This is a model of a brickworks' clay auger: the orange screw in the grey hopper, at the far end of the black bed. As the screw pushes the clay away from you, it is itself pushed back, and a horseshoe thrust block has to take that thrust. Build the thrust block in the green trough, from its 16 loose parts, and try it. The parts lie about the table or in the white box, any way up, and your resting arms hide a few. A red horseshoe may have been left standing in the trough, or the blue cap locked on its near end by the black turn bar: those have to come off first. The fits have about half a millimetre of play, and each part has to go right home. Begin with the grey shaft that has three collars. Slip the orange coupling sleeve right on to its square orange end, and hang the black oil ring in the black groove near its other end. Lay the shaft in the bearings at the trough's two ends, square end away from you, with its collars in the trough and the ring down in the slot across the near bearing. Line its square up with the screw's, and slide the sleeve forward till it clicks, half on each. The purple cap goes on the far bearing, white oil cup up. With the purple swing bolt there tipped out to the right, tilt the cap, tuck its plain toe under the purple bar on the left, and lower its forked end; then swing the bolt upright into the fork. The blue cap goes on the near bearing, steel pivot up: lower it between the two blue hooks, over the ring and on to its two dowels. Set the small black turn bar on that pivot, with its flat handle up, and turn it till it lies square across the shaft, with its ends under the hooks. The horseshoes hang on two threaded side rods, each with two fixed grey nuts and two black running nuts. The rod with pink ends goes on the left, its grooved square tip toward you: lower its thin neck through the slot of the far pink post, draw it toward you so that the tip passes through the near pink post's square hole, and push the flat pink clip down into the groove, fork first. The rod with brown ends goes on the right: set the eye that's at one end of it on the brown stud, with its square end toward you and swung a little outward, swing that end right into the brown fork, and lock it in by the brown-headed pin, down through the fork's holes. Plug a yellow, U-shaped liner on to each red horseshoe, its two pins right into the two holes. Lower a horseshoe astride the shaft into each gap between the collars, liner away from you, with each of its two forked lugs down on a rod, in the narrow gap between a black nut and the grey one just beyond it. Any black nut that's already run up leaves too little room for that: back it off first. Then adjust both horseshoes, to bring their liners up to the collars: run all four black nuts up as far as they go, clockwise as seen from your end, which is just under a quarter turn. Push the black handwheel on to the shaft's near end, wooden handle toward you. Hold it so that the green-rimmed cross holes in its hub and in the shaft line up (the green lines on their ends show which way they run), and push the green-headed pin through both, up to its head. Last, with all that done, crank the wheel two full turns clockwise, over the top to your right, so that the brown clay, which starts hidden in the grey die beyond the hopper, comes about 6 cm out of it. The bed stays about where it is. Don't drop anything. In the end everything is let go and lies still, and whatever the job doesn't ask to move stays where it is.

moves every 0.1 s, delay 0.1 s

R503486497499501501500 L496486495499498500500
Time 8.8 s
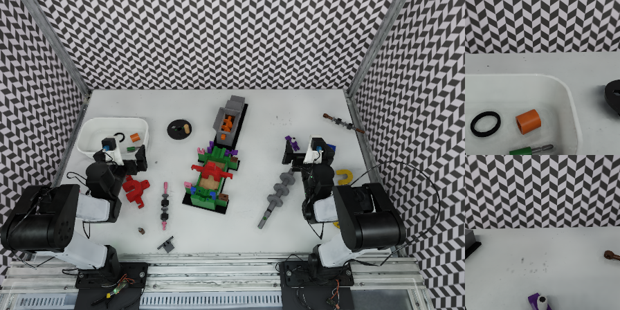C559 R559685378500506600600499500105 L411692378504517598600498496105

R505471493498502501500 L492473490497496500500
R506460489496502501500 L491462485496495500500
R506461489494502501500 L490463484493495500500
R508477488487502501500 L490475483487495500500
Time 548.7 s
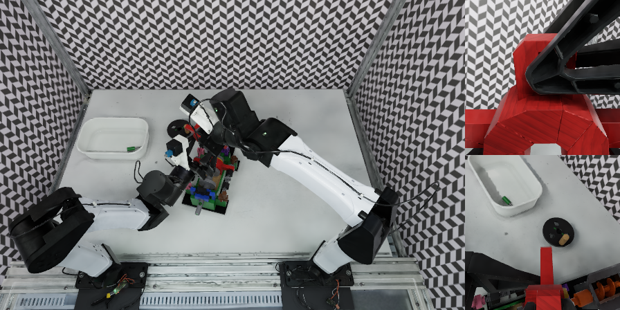C559 R476645360440558555553478582014 L480659360554481582580482443077

R500498500 L488501483
R500498500 L489503486
R500498500 L490506489
R500497500 L490508490
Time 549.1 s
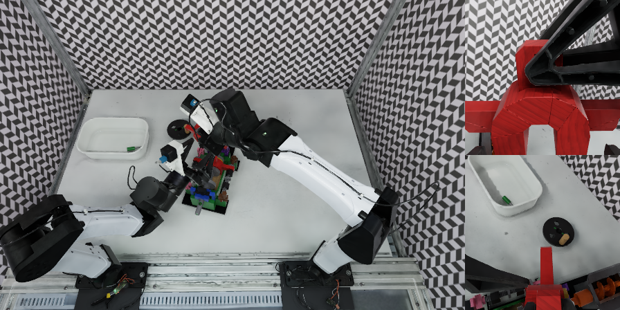C559 R476645360440558555553478582014 L478659355555480581579481442077

R500497500 L490507490
R500497501 L490506490
R500497501 L490506490
R500497501 L491505491
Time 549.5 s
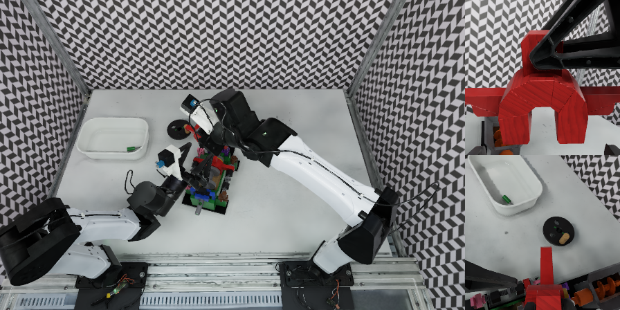C559 R476645360440558555553478582014 L476660353555480581579481442077

R500497500 L493504494
R500497501 L494503496
R500497501 L495504497
R500497501 L495504497
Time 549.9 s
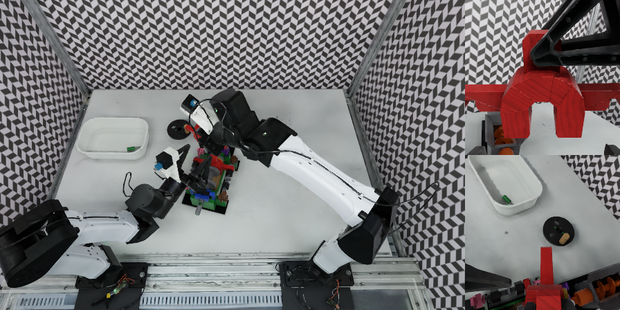C559 R476645360440558555553478582014 L476660352554480581579481442077

R499497500 L495504497
R499497500 L496503498
R500498500 L497502499
L499502500
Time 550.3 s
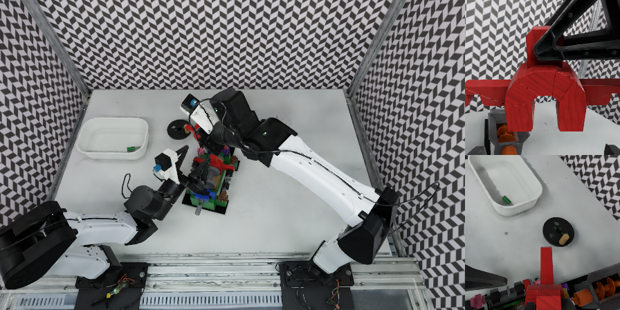C559 R476645360440558555553478582014 L475660352554480582580482443077

L500502500
hold
hold
R498498500498496504490 L501496496497502504460
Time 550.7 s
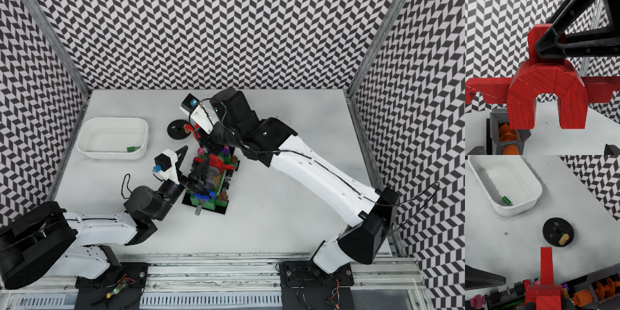C559 R476645360440558555553478582014 L474661351554481582580482443067

R496498499496491506490 L502492492494505507460
R497496496496488510490 L501492490490505511467
R498493492497486512490 L503500491487506514487
R497502488497484513490 L506513492483506519494
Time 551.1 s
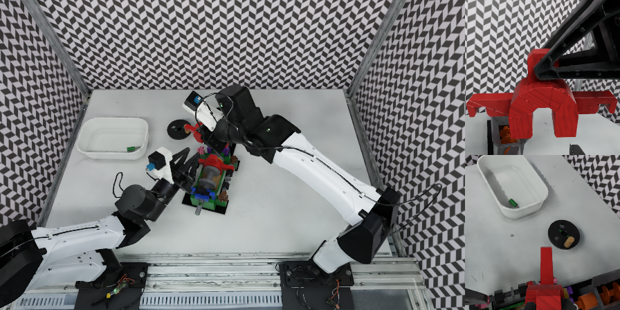C559 R476645361432556548548485586014 L472653348556486582580483442025

R497510484497483512490 L506523492479506522500
R497521483497483512490 L504525490478506523500
R497527483498483512490 L502523488477506523500
R498530484499484512490 L499522486476506524500
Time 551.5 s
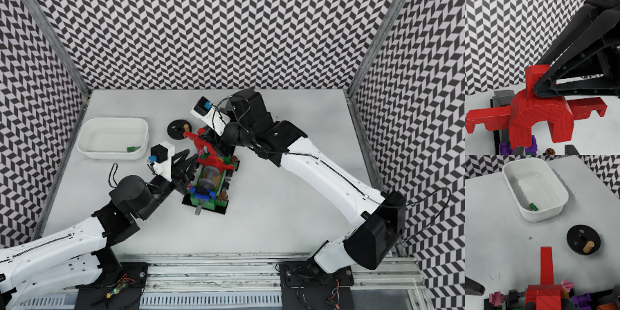C559 R478654357422552535538494592014 L472654346560509580580489441025

R498528485500486512490 L497521484475506524500
R498526486502487512490 L495521483475506524500
R498523487503489511490 L494521482476506523500
R498512490503491509490 L495521485481505518500
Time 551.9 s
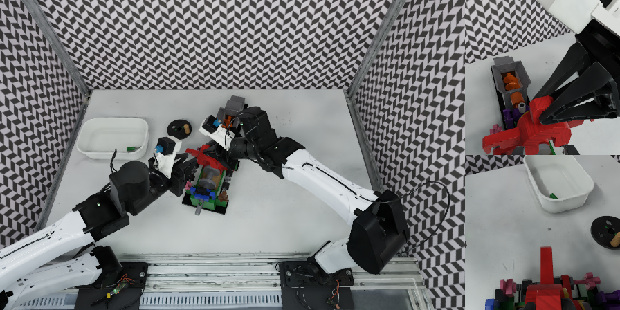C559 R479666354417549527531499595014 L471654343559532574580493440025

R497508493504493508490 L494522484480504518500
R497506495504494507490 L494520484480504518500
R498509494502495505490 L496512487484503514500
R499513495500496503490 L495510489486502512500
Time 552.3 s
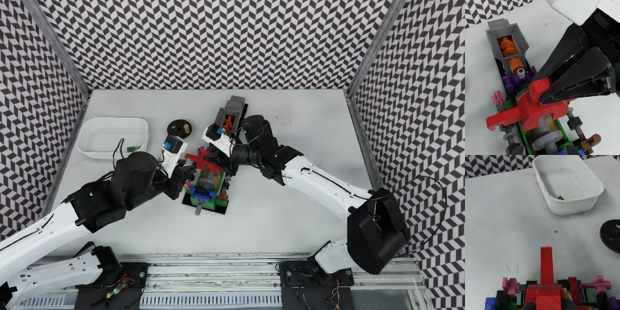C559 R478669353414544525527498596014 L470658339554554565578497438025

R498513497500497502490 L495513490488501511500
R499516497 L496511493489501510500
R499516497 L498507495492501506500
R499518497497498499490 L498505496493500505500
